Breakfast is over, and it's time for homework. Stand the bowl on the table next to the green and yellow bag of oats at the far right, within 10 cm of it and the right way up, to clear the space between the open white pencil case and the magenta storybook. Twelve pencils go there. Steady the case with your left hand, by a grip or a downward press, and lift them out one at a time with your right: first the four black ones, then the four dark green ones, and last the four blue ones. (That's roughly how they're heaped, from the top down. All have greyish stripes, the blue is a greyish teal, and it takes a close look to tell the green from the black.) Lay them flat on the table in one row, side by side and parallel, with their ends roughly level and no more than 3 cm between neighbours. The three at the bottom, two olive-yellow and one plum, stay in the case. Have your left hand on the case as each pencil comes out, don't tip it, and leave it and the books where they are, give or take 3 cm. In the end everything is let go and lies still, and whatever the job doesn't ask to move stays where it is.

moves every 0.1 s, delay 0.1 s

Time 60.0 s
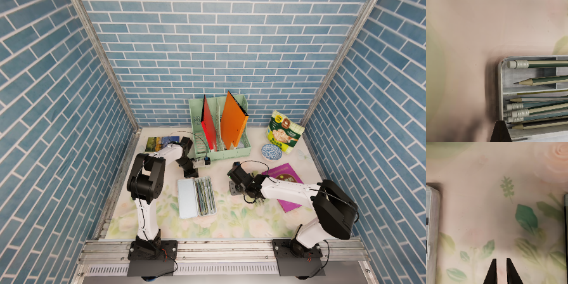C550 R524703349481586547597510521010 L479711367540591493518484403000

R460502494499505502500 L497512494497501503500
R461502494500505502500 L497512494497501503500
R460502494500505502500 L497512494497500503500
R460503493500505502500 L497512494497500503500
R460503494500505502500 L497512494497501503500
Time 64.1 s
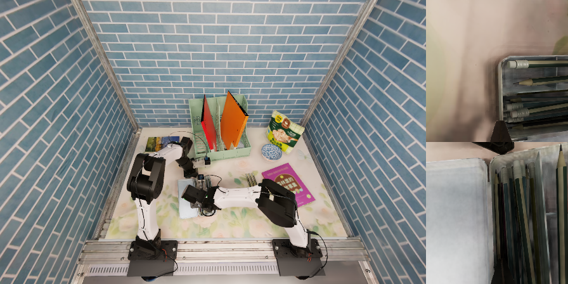C550 R481713338476586546597518516000 L479711367540591493518484403000

R501502500 L497512494497501503500
R501503499 L497512494497500503500
R502502499 L497512494497500503500
R503502499499500499500 L497512494497501503500
R504502499 L497512494498501503500
R505502498499500498500 L497512494497501503500
R506502498 L497512494497500503500
R507502498499500497500 L497512494497500503500
R507502497499500497500 L497512494497501503500
R508502497498500496500 L497512494497501503500
R509503497498500496500 L497512494497501503500
R510503496498499495500 L497512494497501503500
R509503497498499496500 L497512494497500503500
R508502497499500496500 L497512494497501503500
R506497498499500498500 L497512494497501503500
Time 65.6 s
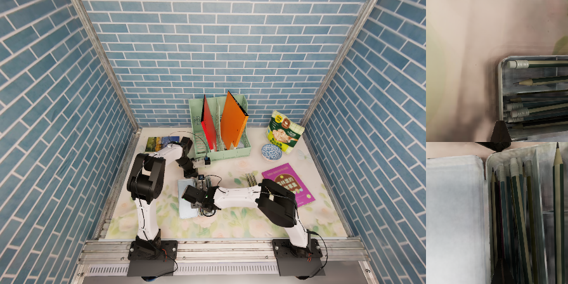C550 R482713338478586545597517515000 L479711367540591493518484403000

R504492498500500500500 L497512494497501503500
R502488501500499503514 L497512494497500503500
R500485502500499506510 L497512494497500503500
R498484504500499510507 L497512494497501503500
R495485504500498513500 L497512494498501503500
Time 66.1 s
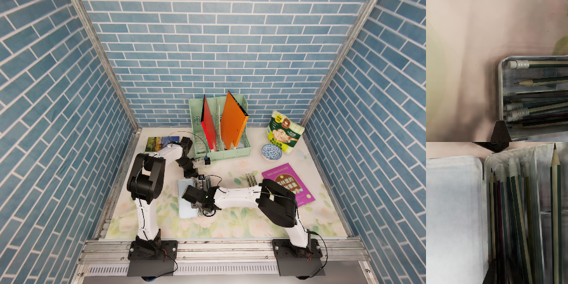C550 R482713338476586546597519515010 L479711367540591493518484403000

R494484506500498514500 L497512494498501503500
R494484505500498511500 L497512494497501503500
R494484503500498508500 L497512494497500503500
R495484501500498506500 L497512494497500503500
R496484500500498506500 L497512494498501503500
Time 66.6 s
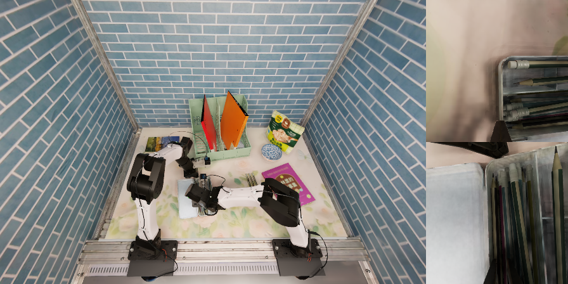C550 R482713339471584546596525515010 L479711367540591493518484403000

R496484500500498506500 L497512494498501503500
R496484500500498506500 L497512494498501503500
R496486500500498505500 L497512494497501503500
R497490500500498503500 L497512494497501503500
R500498500 L497512494498501503500
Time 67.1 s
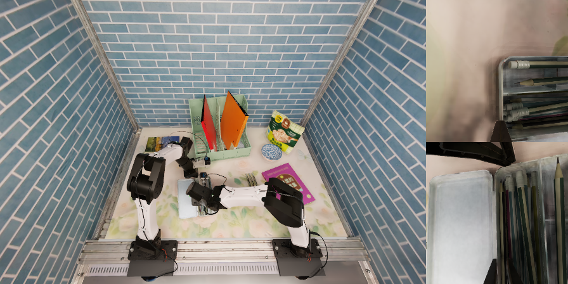C550 R480708340464582545593532516010 L479711366540591493518484403000

R504504500 L497512494498501503500
R505506500 L497512494498501503500
R505506500 L497512494497501503500
R504505499 L497512494498501503500
R503504499 L497512494498501503500
